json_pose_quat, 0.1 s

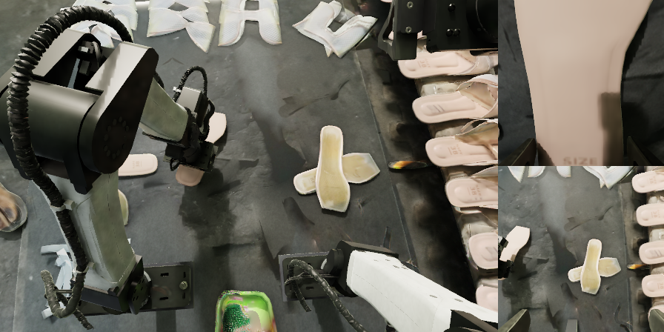R 268 -232 503, 47 -2 -88, 0 -100 2, 94. L 290 100 64, 11 1 -99, -30 -95 -4, 72. Camera 46 -8 749, 30 -5 -95, -6 -100 3
{"right": {"position": [0.268, -0.232, 0.503], "rotation": [0.011, 0.970, 0.000, 0.244], "gripper": 0.094}, "left": {"position": [0.290, 0.100, 0.064], "rotation": [0.015, -0.987, 0.151, -0.052], "gripper": 0.072}}

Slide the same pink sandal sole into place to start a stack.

{"left": {"position": [0.302, 0.076, 0.060], "rotation": [0.000, -0.986, 0.015, -0.163], "gripper": 0.057}}
